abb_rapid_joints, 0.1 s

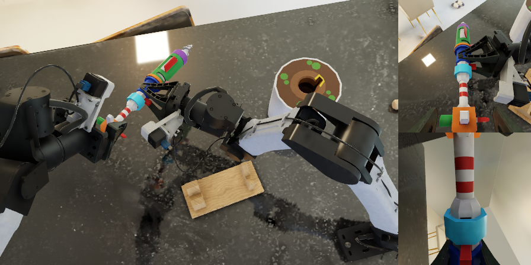R joints 44 129 69 71 -8 -73, 408 88 194, 60 78 17, 10 -29 95, 30. L joints -24 75 72 -39 13 20, 326 158 269, 55 -50 -66, -73 -68 -10, 65. Camera 5 8 844, 39 -2 -92, -24 -97 -8
T_ROB_R: MoveAbsJ [44.5,129.1,68.6,70.6,-7.8,-73.4], vmax, fine, tool0;
T_ROB_R: g_MoveTo 29.9;
T_ROB_L: MoveAbsJ [-24.4,75.5,71.9,-39.4,13.4,19.6], vmax, fine, tool0;
T_ROB_L: g_MoveTo 64.8;

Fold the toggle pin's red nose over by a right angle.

T_ROB_R: MoveAbsJ [44.1,129.0,68.6,70.6,-7.5,-73.5], vmax, fine, tool0;
T_ROB_R: g_MoveTo 0.0;
T_ROB_L: MoveAbsJ [-24.2,75.4,71.9,-39.5,12.4,19.6], vmax, fine, tool0;
T_ROB_L: g_MoveTo 65.3;
